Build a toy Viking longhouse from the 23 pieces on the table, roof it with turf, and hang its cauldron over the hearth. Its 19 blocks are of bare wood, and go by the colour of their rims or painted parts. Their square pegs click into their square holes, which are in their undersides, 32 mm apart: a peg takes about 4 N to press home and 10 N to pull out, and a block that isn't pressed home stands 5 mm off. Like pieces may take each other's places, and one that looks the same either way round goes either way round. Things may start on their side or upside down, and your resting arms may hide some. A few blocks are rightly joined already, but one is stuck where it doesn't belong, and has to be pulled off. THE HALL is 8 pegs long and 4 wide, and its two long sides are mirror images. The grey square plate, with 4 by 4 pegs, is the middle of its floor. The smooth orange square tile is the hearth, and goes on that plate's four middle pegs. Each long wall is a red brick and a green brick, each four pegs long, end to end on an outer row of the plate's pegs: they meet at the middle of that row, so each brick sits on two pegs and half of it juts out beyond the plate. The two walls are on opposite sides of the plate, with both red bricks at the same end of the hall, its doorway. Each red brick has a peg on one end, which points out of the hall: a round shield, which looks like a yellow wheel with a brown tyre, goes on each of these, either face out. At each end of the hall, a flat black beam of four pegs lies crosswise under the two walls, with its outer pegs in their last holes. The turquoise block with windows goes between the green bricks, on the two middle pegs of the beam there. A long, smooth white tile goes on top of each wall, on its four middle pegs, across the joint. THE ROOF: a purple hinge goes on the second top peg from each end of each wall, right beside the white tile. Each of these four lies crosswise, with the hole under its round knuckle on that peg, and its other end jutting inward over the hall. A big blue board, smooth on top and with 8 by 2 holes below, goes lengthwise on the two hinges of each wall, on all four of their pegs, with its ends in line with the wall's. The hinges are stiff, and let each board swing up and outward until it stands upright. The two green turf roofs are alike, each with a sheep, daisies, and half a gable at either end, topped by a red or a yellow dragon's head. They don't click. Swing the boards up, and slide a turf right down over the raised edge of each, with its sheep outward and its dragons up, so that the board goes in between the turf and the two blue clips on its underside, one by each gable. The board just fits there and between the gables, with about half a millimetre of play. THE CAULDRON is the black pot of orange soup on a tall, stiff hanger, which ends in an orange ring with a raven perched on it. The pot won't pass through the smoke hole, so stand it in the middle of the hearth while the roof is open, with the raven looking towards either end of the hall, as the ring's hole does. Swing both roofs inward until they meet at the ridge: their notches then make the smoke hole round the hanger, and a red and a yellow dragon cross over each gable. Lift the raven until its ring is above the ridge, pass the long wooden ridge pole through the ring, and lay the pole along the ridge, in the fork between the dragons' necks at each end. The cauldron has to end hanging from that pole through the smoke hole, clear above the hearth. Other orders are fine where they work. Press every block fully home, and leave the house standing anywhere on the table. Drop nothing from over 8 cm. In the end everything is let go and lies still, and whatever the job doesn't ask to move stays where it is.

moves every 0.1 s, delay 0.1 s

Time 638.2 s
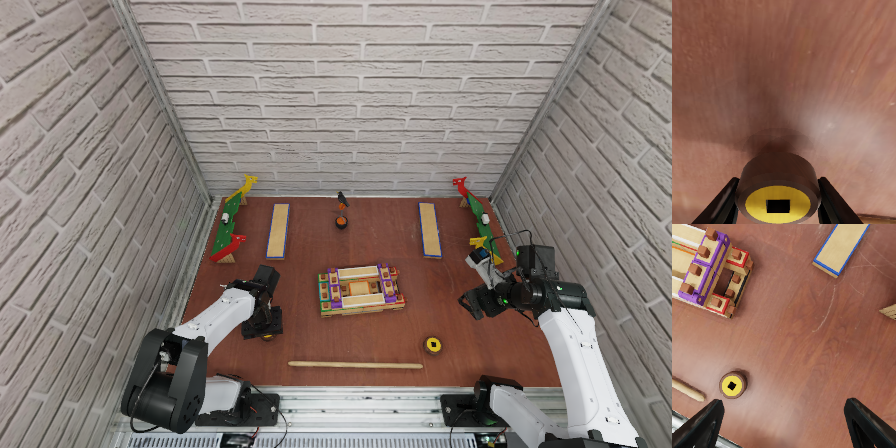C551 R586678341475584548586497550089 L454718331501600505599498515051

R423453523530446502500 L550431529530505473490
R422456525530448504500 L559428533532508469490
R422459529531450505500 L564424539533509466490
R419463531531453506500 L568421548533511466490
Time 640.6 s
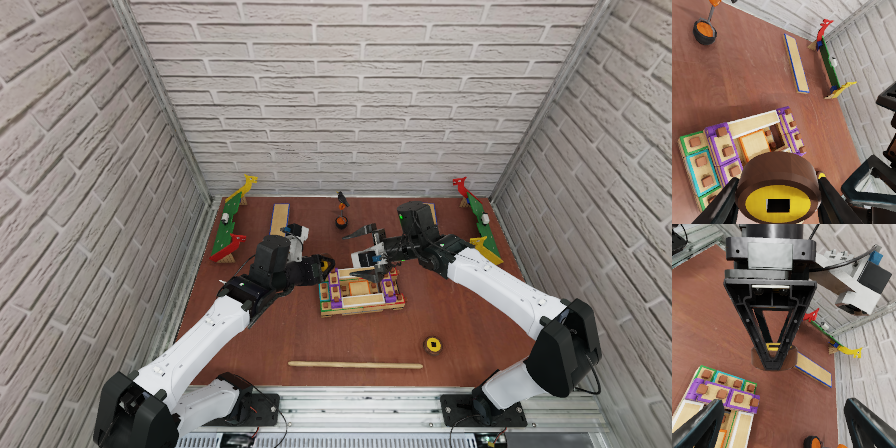C551 R508661357410542512481437575089 L495671357565551556573439470051

R493494503 L508475504507503495490
R493494503 L508475504507503495490
R493494503 L507475504507503495490
R494495503 L507477504506503495490
R497498502 L505484502505502496490
R499500502 L503490501503502498490
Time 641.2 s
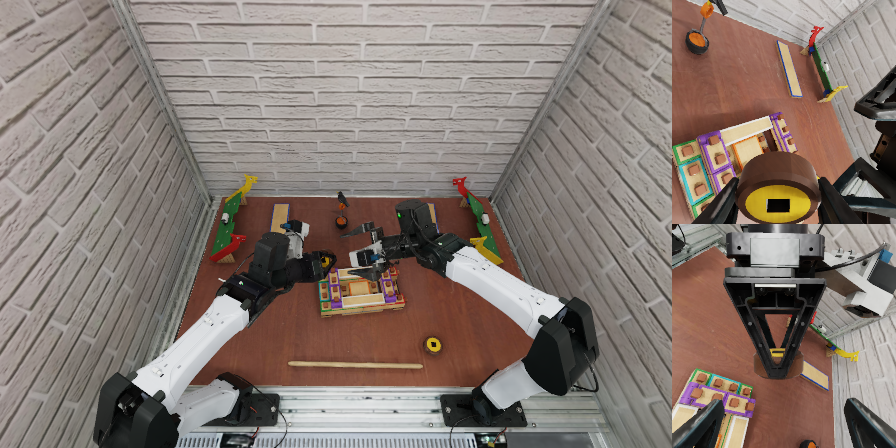C551 R506659357410541512481436574089 L496667358567547557571438467051

L503492501502502498490
L503493500502502498490
L502493501502501499490
L502493501
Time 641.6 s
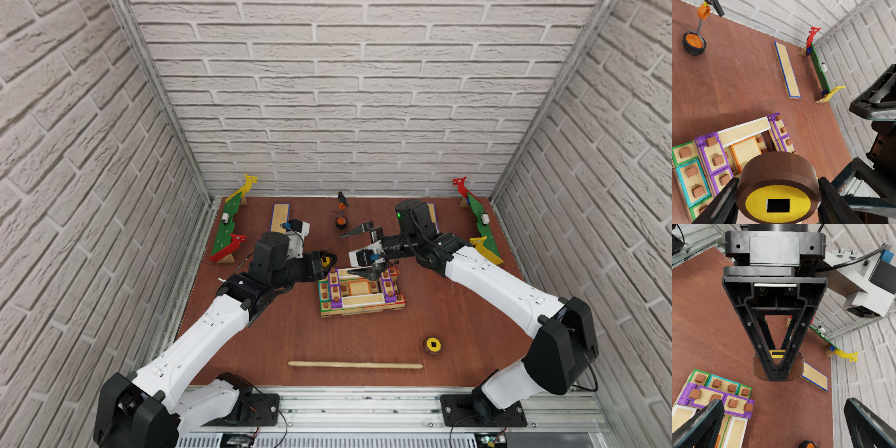C551 R506659357409541512481435574089 L497666358568547556571438466051

L502492501502501499490
L502493501
L501493501
L501493501
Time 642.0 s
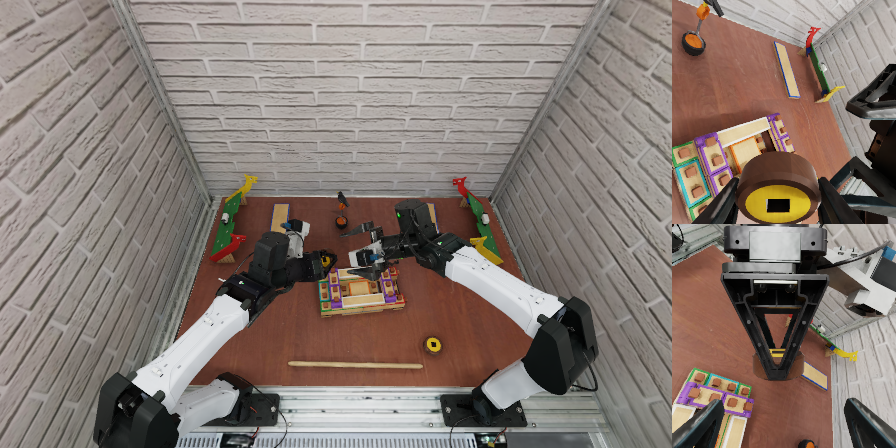C551 R506659358410541512481435574089 L497666358568547556571438466051

L501493501
L502493501
R498501500 L502493501
R496502500499499501500 L501493501
R492506499 L501494501
R488508499497499501500 L501494501
R485509499497499501500 L501494501
R484511500496499501500 L501494501
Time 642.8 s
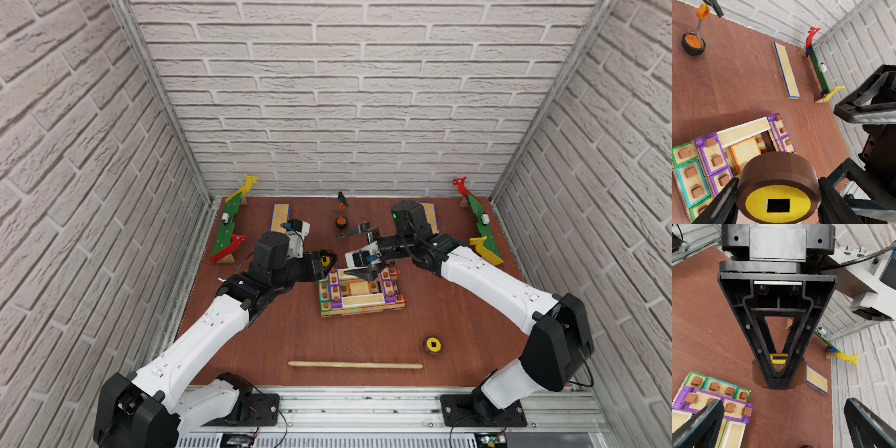C551 R503661358409541511480435573089 L497666358568546556571438466051

R484509501 L501494501
R486506502 L501494501
R489502502 L501495501
R491501503 L501497500
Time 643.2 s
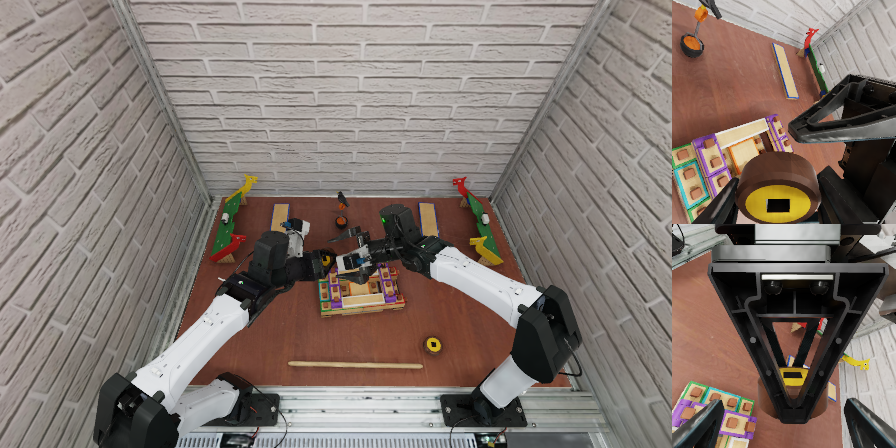C551 R498665357409541508478437575089 L497665358569546557570438465051

R492501503
R491502502
R492502501
R493502501
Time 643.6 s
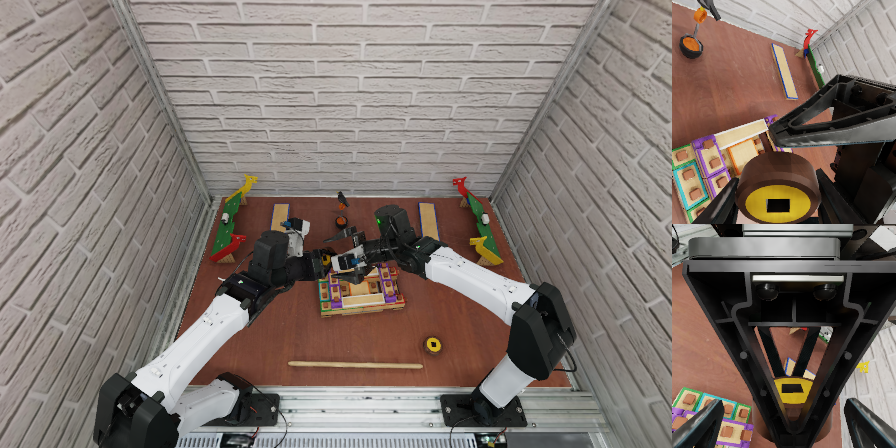C551 R496665358409541509479436574089 L497665358569546557570438465051

R494501502
R496501502
R498500501
hold
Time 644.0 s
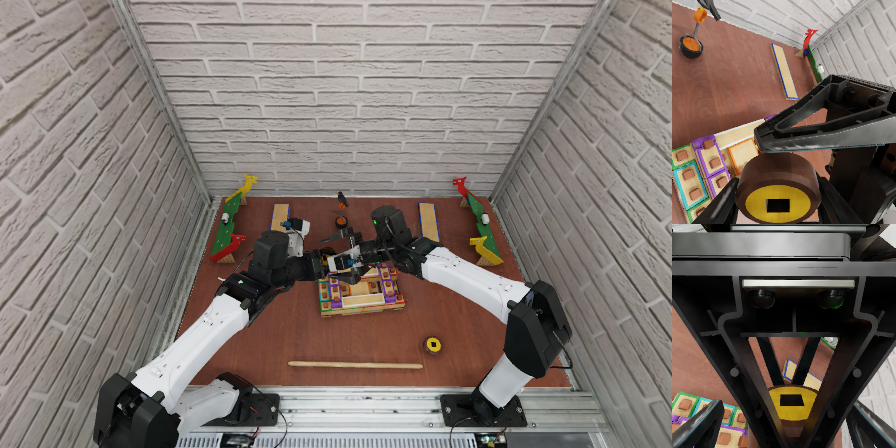C551 R494666358409540509479436574089 L497665358569546557570438465051

hold
hold
hold
R500500500499501500460
R500500500499501500460
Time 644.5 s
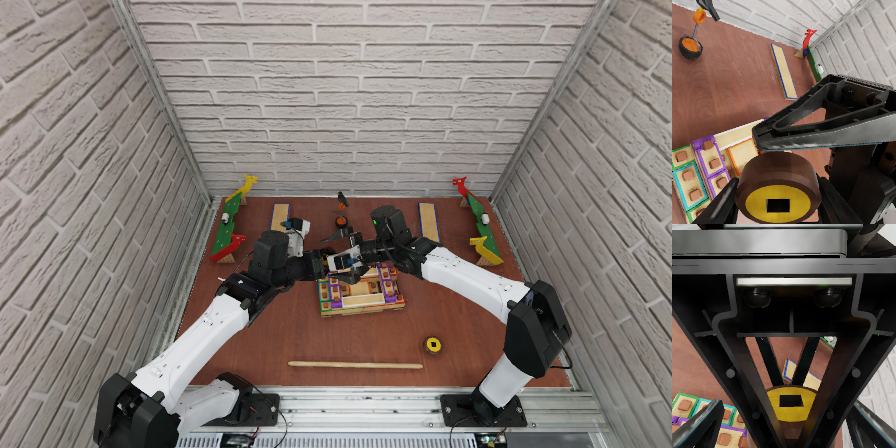C551 R494666358409540509480437575080 L497664358569545557570438465051

R500500500500500500460
R500502498499500500460 L499499502
R500502498499500500460 L499499502
R500502498499500500460
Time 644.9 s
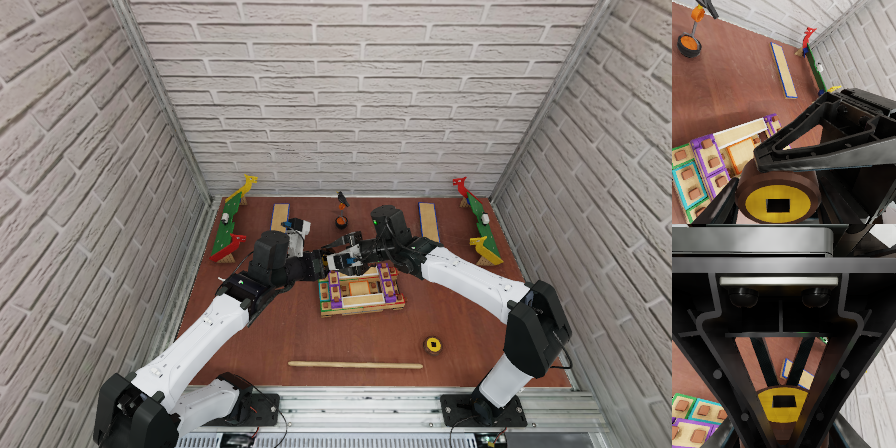C551 R494665359409540510480436575050 L497665358569546556570438465051

R501502498499500500460
R500502498 L499499502
R501502498
R500502498
R500502498
R500502498
R501502498
R501502498
R501502498
R500502498
R500502498
R501502498
R501502498
R501502498
R501502498
R500502498
R500502498
R501502498
R501502498
R500502498
R500502498
R500502498 L499499499500500500516
R500502498 L498499499500500500516
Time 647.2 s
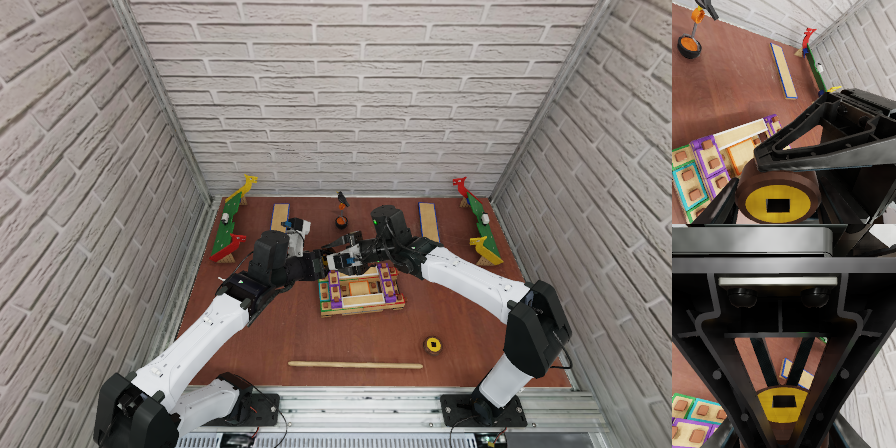C551 R494665359409540511481436574050 L497665358569545556570438464051

R500502498 L498499499500500500514
R501502498 L498503497
R501502499 L497507495497500502500
L497508495497500502500
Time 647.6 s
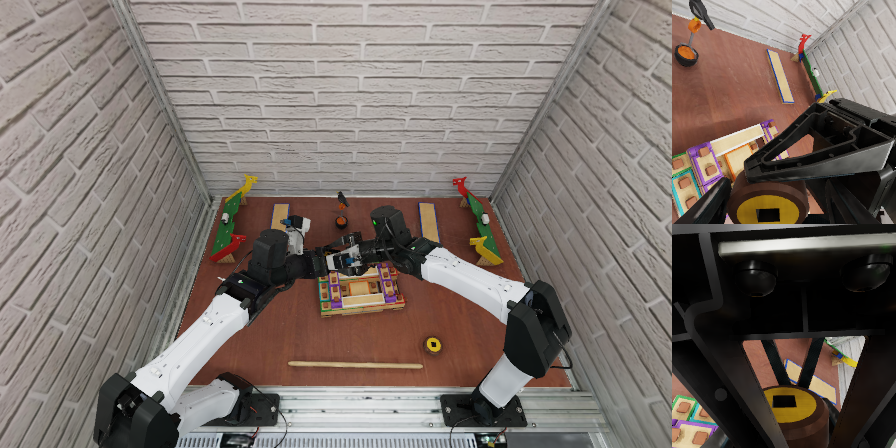C551 R493666359409540510481437576050 L498662359570543558569438462065

L494506493497500502500
L491504490497500502500
L483499483496500502500
L477495476495500502500
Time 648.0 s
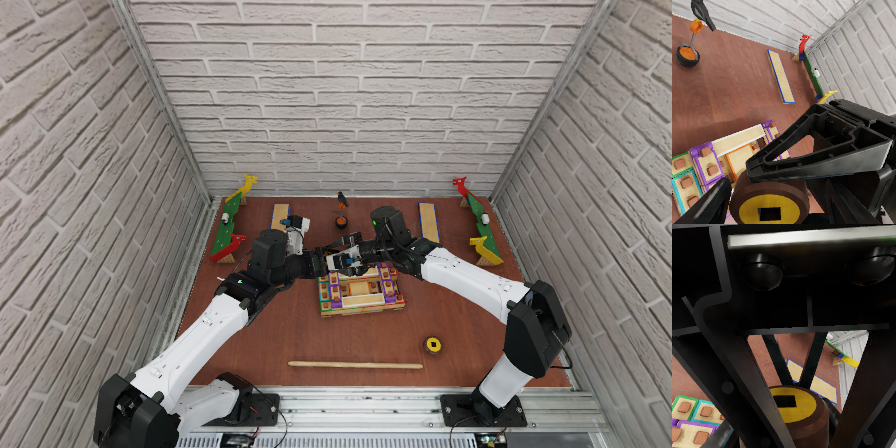C551 R493666359409540510481437576050 L497662359569543558569438463065

R509502504500501497490 L479503468487499501500
R517504508499503495490 L486514463478498500500
R539510514495508488490 L500543457460492501500
R558512519493512483490 L510565454446486502500
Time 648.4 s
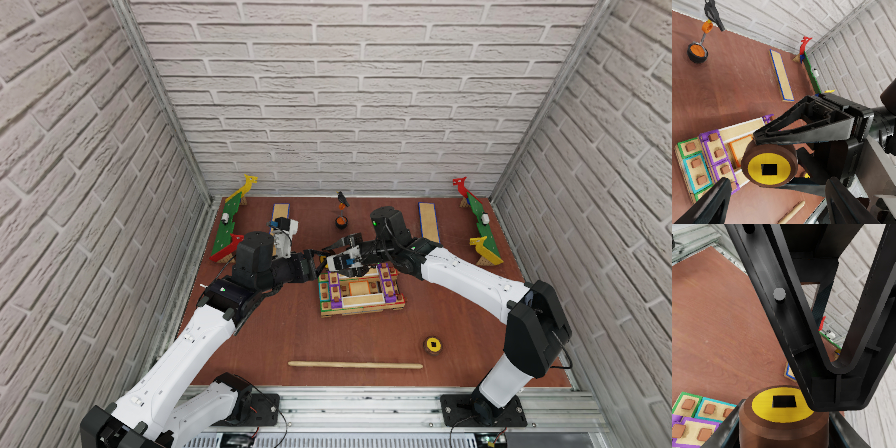C551 R495668359410543510480439577050 L492659353568545557569435468065

R577511518491516478490 L521577463443480506460
R585506511490516476490 L522581477445475511460
R584508504488514475490 L528578499455474514460
R581515500486512475490 L533572515466475514473
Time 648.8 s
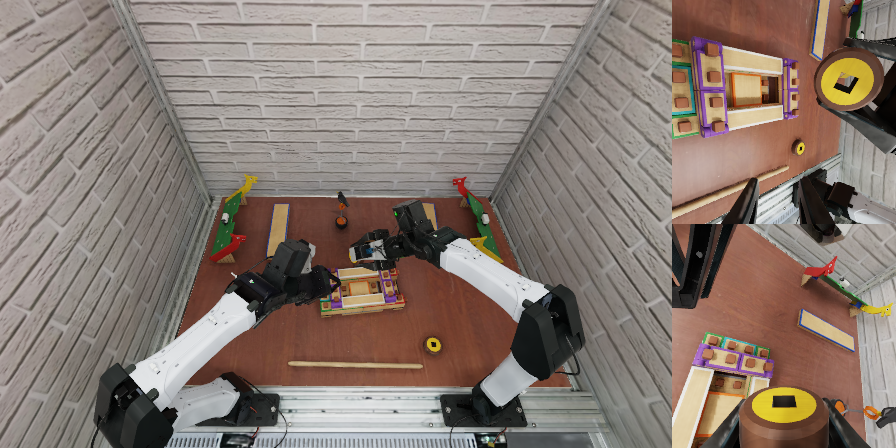C551 R516673365422560518482451586050 L503678344561571535573433509022

R571533506484510475490 L529564518477479512484
R564546512483508477490 L523558516484483509500
R557560520481507479490 L510542508491488506500
R555568523480506480490 L502530503495491504500
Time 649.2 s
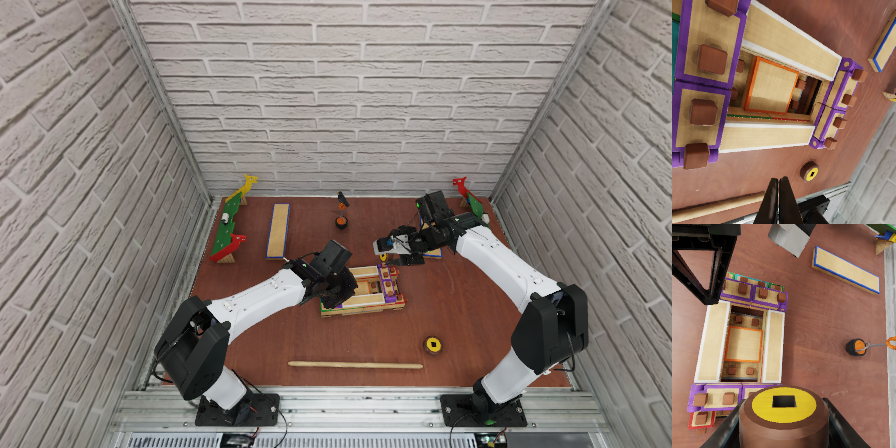C551 R537681371438577518485467593050 L514698350547585524577447536000

R556568521481505482490 L497519499497494503500
R556563518482504483490 L493516495497496504500
R551557511484502486490 L490519491495497505500
R545554505484501488490 L488521489494498507500
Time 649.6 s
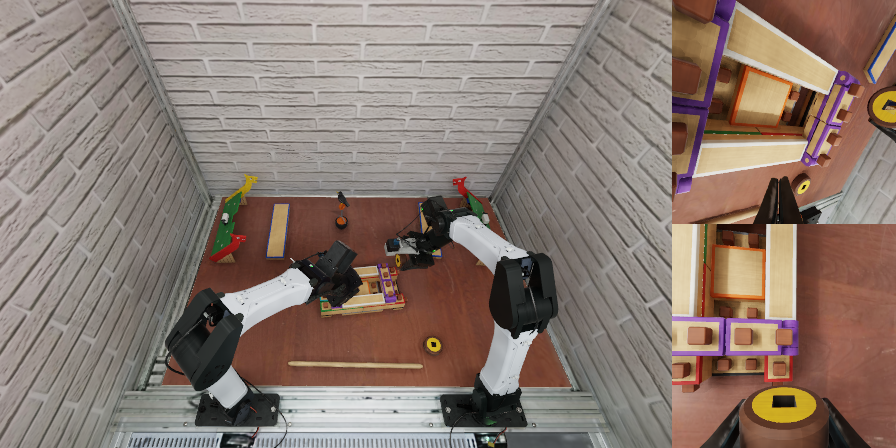C551 R552704379453588506489488599050 L517699353549583528573444538000

R529544498488500491490 L487522487493498507500
R515534495490499493490 L487523487493498508500
R504520494494499496490 L487522487493498507500
R499514495496499497490 L486522487493498507500
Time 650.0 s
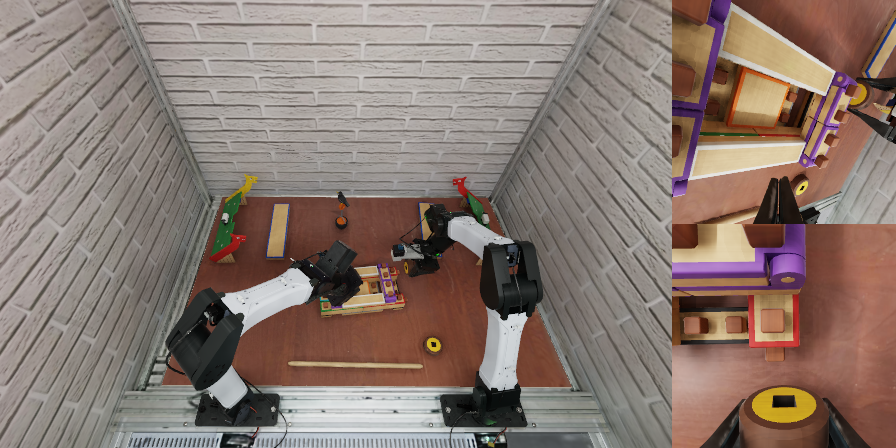C551 R561718381460591498491499600050 L517699353549582529573443538000

R498510494497499498490 L486521486493498507500
R498510492496499498490 L486521486493498507500
R501510490494500498490 L486522486493498508500
R503509490494500498490 L486522486493498508500
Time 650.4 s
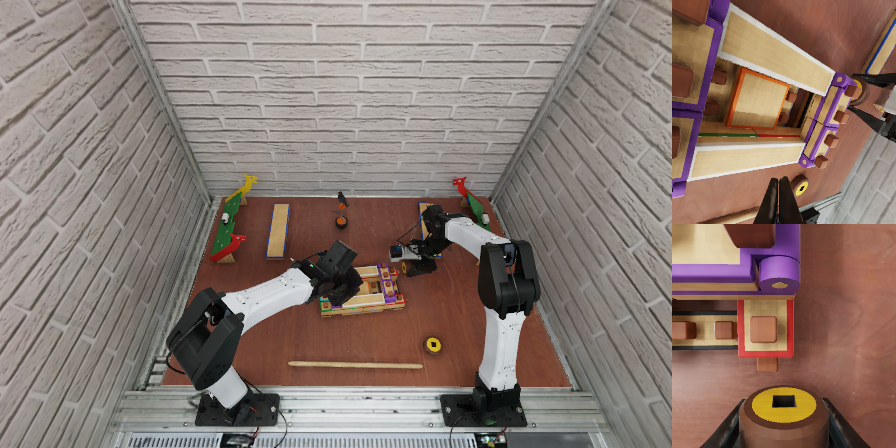C551 R559719382460592499490497599050 L517699353549582529573443538000

R504508490494500498490 L486522486493498508500
R504508490494500498490 L486521486493498507500
R504508489494500498490 L486521486493498507500
R504508489493500498490 L487520487493499507500
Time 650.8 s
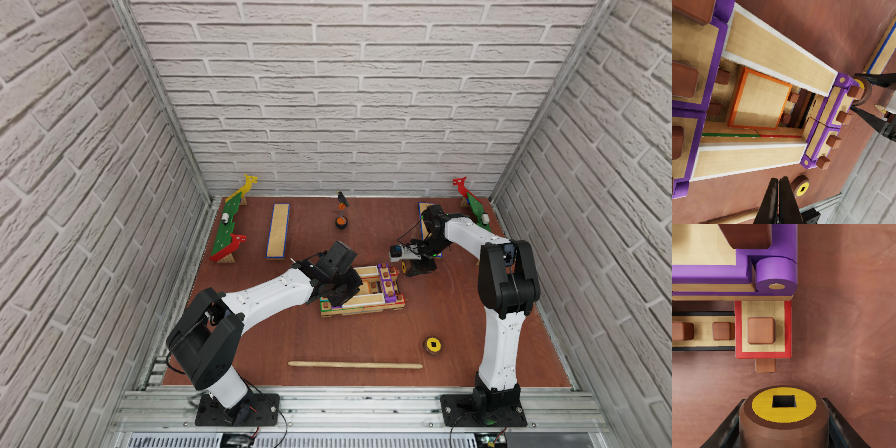C551 R559719382460591500490496599050 L517700353548583528573444539000

R504508489493500498490 L489517489494499506500
R504508489493500498490 L489516489494499506500
R504507489493500498490 L489515489495499506500
R504507489494500498490 L489515489495499506500
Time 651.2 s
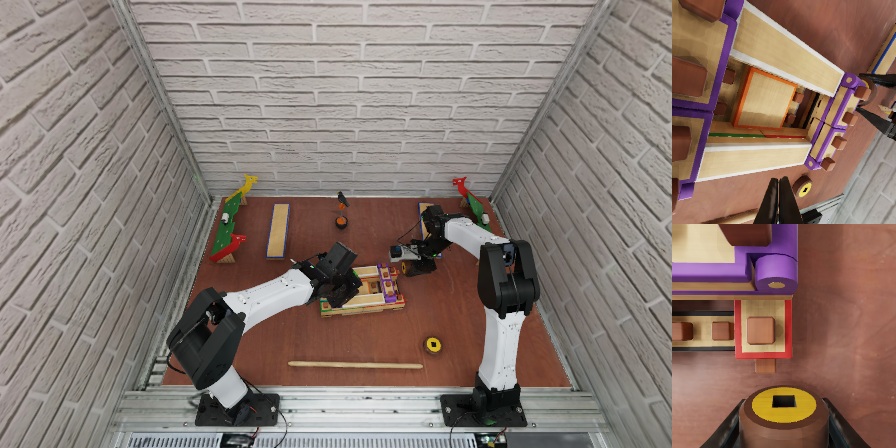C551 R559719382460592499490496599050 L517701353548583528573445539000

R504507489494500498490 L489515489495499506500
R504507489494500498490 L489515489495499506500
R504507489494500498490 L489515489494499506500
R504507489493500498490 L490513490495499505500
R504506489494500498490 L492511492496499504500
R503506490494500498490 L492510492496499504500
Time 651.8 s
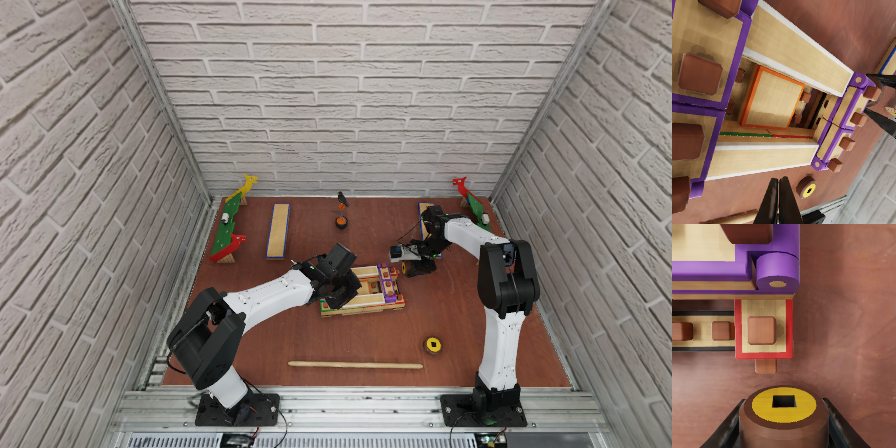C551 R559720382460592499490497599050 L516702352546584527574446540000

R503505490494500498490 L493510493496499504500
R503505490494500498490 L493509493496499504500
R503505490494500498490 L493509493496499504500
R503505491495500498490 L493509493497499504500
R503505491495500498490 L493509493497499504500
